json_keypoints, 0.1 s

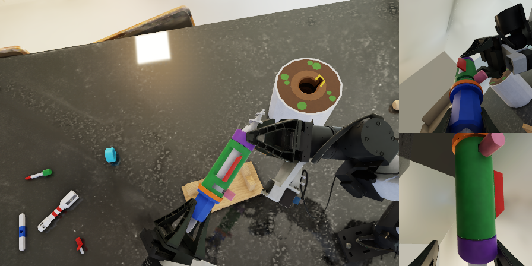R 203 -77 313, 23 93 29, -47 -15 87, 61. L 112 32 286, 62 -74 26, -42 -59 -69, 30. Camera 5 8 844, 39 -2 -92, -24 -97 -8
{"right": {"points": [176.1, -188.6, 278.5, 222.6, -70.8, 277.5, 184.1, -83.1, 348.2]}, "left": {"points": [37.8, 121.3, 254.0, 101.2, 17.5, 268.4, 122.2, 47.0, 302.7]}}

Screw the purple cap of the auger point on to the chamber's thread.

{"right": {"points": [176.1, -187.8, 287.0, 219.1, -68.6, 287.3, 176.7, -81.3, 355.8]}, "left": {"points": [38.2, 120.5, 253.0, 106.9, 25.4, 280.4, 119.2, 38.8, 288.7]}}
